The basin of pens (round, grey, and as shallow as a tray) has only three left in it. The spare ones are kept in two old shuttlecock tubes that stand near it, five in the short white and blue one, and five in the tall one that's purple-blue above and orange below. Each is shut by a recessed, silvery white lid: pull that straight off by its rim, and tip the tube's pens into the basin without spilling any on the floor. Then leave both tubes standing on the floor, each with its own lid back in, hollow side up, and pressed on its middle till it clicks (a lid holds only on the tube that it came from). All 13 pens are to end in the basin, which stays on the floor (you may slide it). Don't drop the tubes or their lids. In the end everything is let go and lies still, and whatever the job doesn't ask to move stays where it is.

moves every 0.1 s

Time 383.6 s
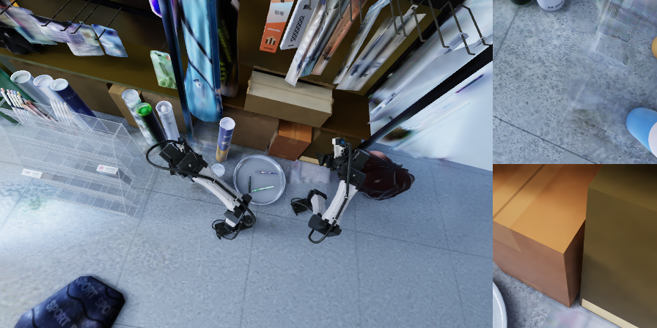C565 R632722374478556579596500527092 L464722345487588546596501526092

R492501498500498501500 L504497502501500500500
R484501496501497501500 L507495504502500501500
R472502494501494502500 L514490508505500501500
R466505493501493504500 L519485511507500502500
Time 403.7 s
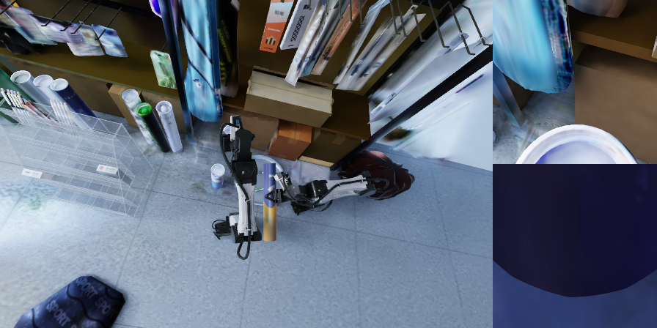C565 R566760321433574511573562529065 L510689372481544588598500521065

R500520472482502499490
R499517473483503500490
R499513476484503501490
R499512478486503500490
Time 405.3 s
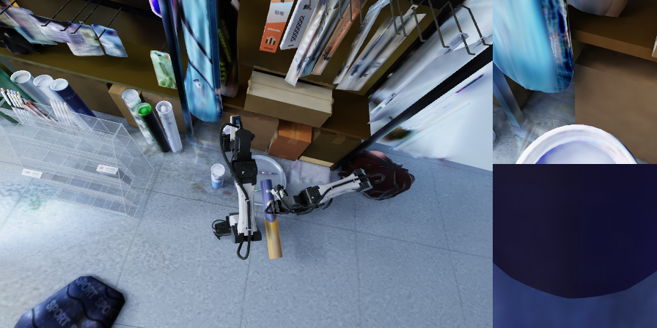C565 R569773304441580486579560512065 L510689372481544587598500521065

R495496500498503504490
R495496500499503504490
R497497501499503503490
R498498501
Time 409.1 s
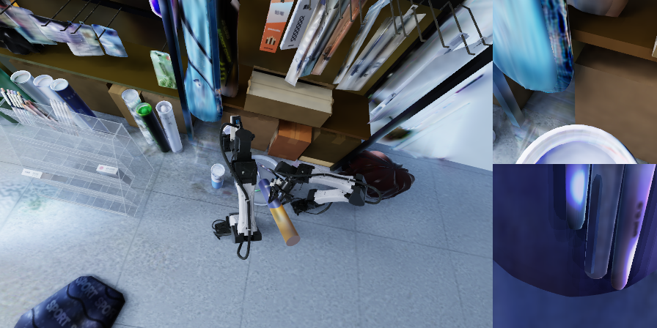C565 R572760311456562436586549488066 L510689372481545587598500521065

R503474475492500502490
R502481481492501500490
R504481478493501499490
R506480474494500499490
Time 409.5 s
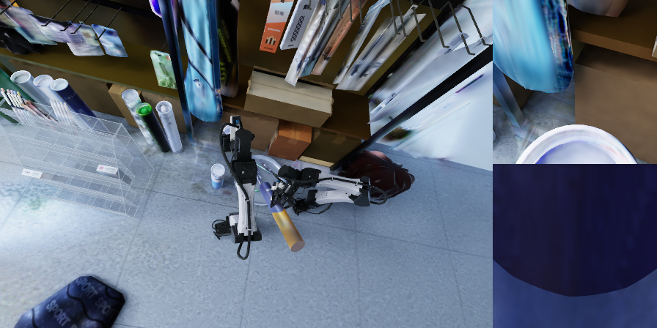C565 R573753305454559434585552487066 L510689372481545587598500521065

R506485481494501498490
R503492490495502497490
R500498497496502496490
R500498497497500498490
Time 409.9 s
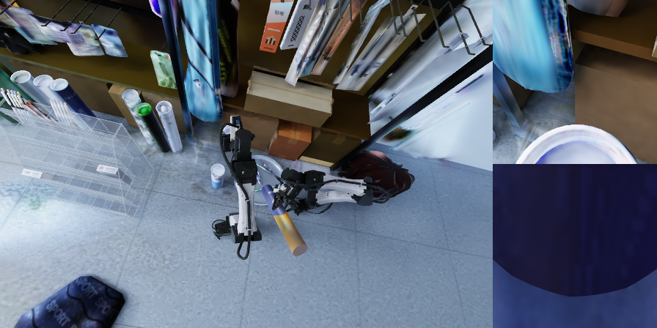C565 R574750301453558434585550484066 L510689372481545587598500521065

R500498497497499499490
R500498497497499499490
R500498497497498499490
R500498497497498500490
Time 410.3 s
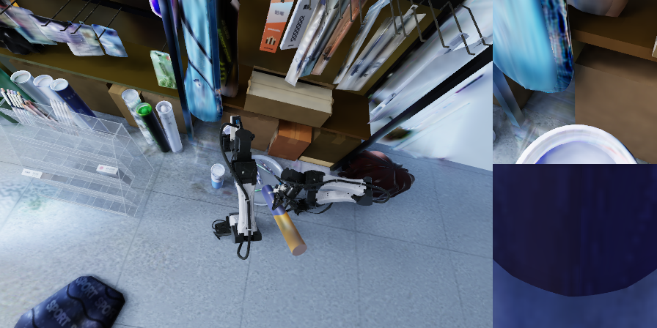C565 R574750300454558433585549484066 L510689372481545587598500521065

R501497497
R501496498
R501497499
hold
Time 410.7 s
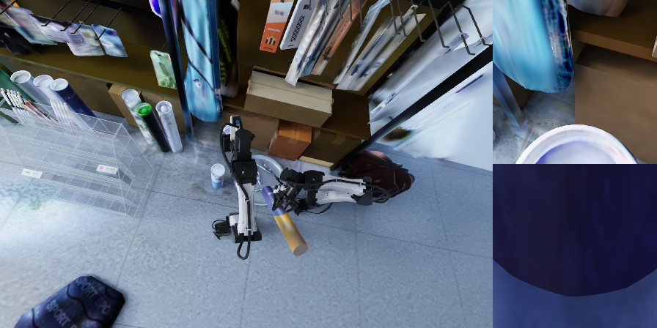C565 R574750300455557431586549484066 L510689372481545587598500521065

hold
hold
hold
hold
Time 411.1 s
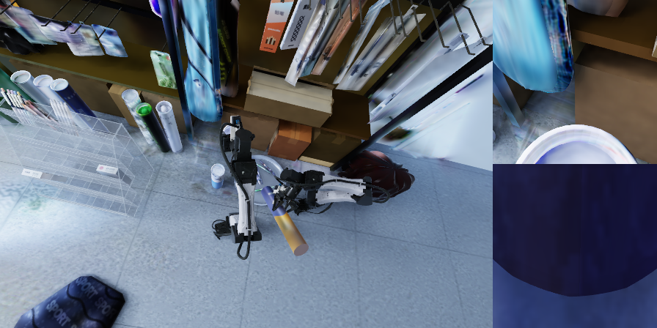C565 R574750299455557431586549484066 L510689372481545587598500521065

hold
hold
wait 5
R498491502502501501490 L499498498
R496484504503501501490 L498497497499501499500
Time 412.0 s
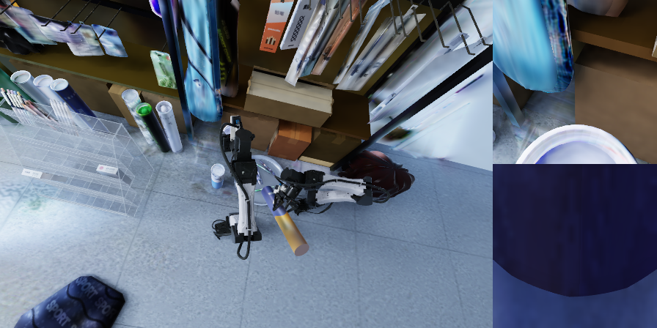C565 R574749299455557431586549484066 L510690372481545587598500521065

R490477513509501503490 L496494494498502499500
R486476520515502504490 L494489492
R480482529521503506490 L494483492500503500500
R477488536524504507490 L496483492500504500500
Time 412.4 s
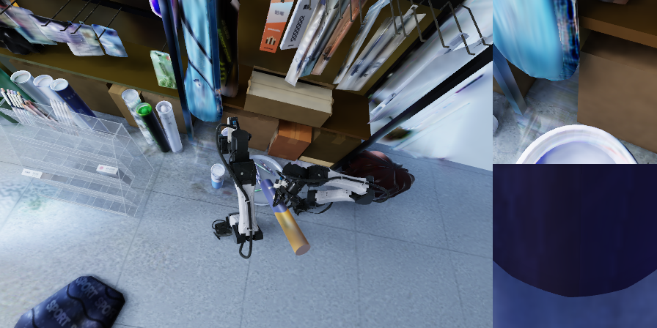C565 R571737304451562438582556491066 L508689369482549585598499522065

R476495541526504506490 L497483494501504500500
R476499542528504506490 L498485494501504500500
R477500544528503506490 L498487494500504500500
R477500545529504505490 L498487494500504501500
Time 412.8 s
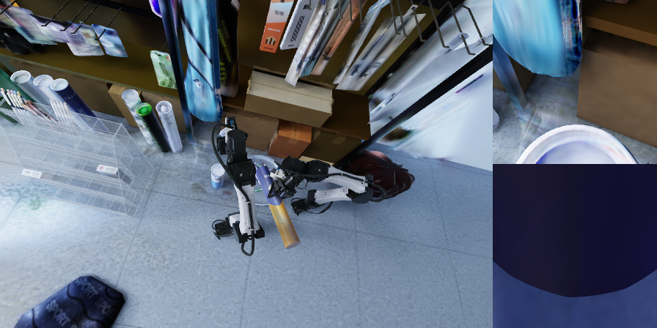C565 R563734314444570455577564504066 L507687366484551584598497520065

R477501547529504505490 L498487495500504501500
R477501547529504505490 L498487495501503501500
R476500549529504505490 L498487495501503501500
R476498550529504505490 L499488495501503501500
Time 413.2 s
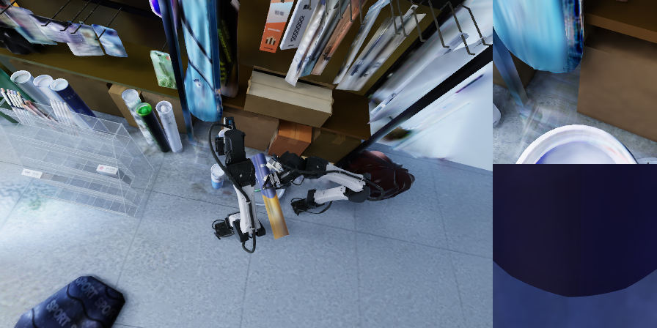C565 R557732324439574472573566518066 L506685364485553584598497519065

R476498551530505504490 L499488495501503501500
R476497551530505504490 L499489495
R476497552530505504490 L499489495500502501500
R477497553530505503490 L500490495
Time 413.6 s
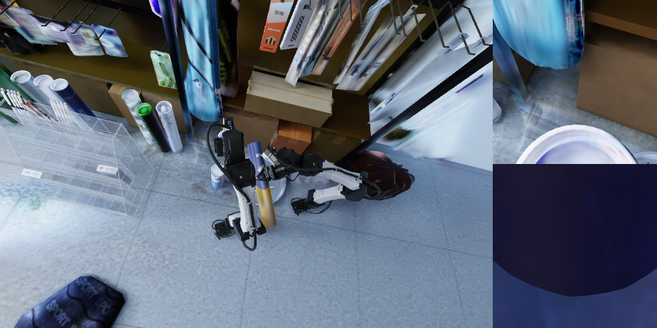C565 R548729337432573495567565537066 L505683362486554583598496519065

R478496552530506503490 L499490497
R478495552530506503490 L499490496500502501500
R479494552530507502490 L500491496
R479493552530507502490 L500491497
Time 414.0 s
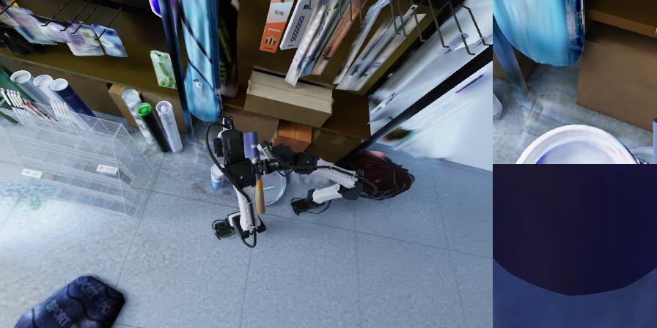C565 R539727349427567514562557553066 L505682360487556582598496518065

R479493551529507502490 L501492497500501502500
R479493551529507501490 L501492496
R480494549529508500490 L501492498
R479494548529508500490 L500494498500500502500
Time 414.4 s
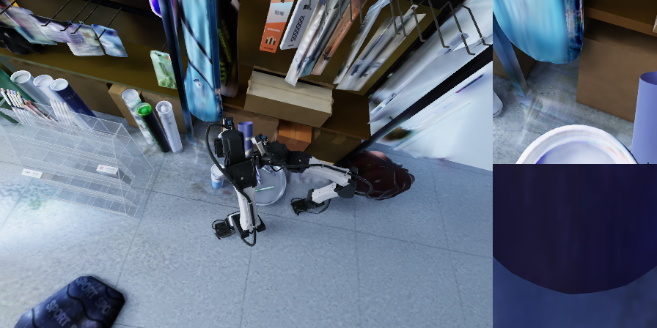C565 R530724360423555531559545566066 L506681359487556582598496518065

R480494548529509501490 L501494499
R480495547529509501490 L501495500499500502500
R481501547528510499490 L502496501
R481509546527511498490 L501496503499499502500
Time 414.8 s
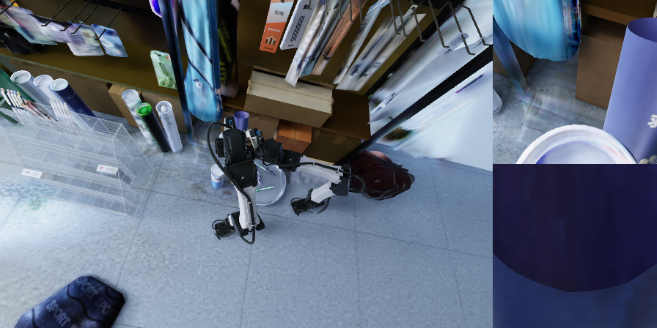C565 R519717371419535547557531576066 L507681359488558580598497518065

R480517546526512497490 L502497505
R480524545524512497490 L502498508499498502500
R490528536517511494490 L500498506
R492537533515511494490 L500499510499497501500
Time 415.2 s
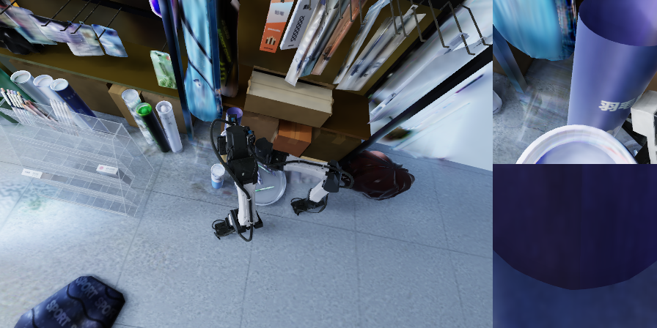C565 R510717380420520556559517579066 L508681361487559579599498517065

R489537533516511498490 L502500514499497500500
R489537532514511498490 L502500514499497500500
R493553528511511494490 L501504520499496500500
R496557525511511495490 L502505525499496501500
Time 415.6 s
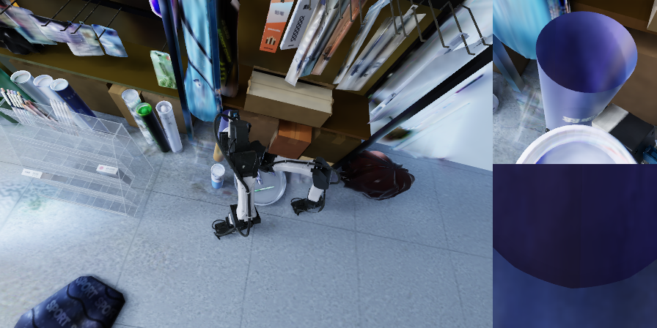C565 R503724386421504562562507578066 L510683367487562578598499518065

R501548520508510496490 L501503522500496501500
R506548516504509494490 L499503517499496500500
R509542513501508495490 L498499512501496500500
R510537512500507497490 L497498510501497500500
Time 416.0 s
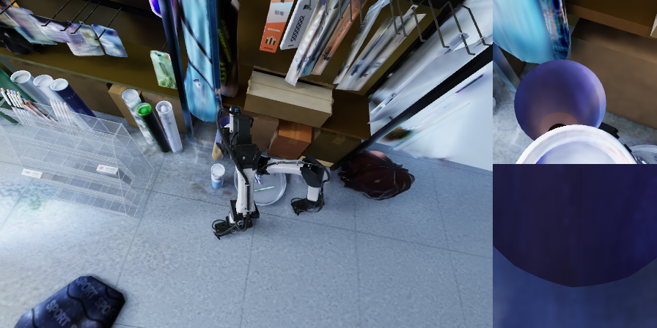C565 R501733388423501563563501577066 L511686372485564576598499519065

R510539511499507496490 L497499509500498500500
R510535511499507496490 L496505515497499500500
R510530511499507496490 L495511519495499499500
R511523511499507497490 L496509515496499500500
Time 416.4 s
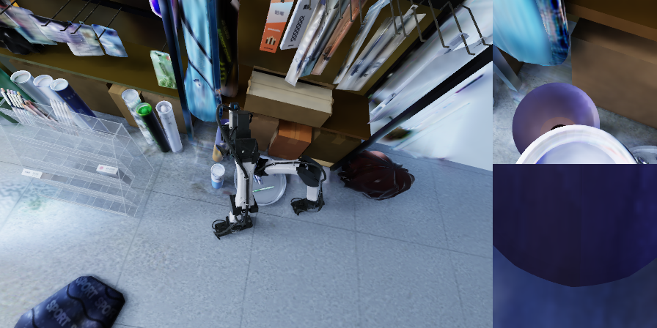C565 R501739388423502563563500577066 L510689377485567572598500520065

R511519511499507498490 L497508514497499500500
R511518511499507498490 L497505511498499500500
R511519511499507498490 L496504512498499500500
R511520511498507497490 L496505510
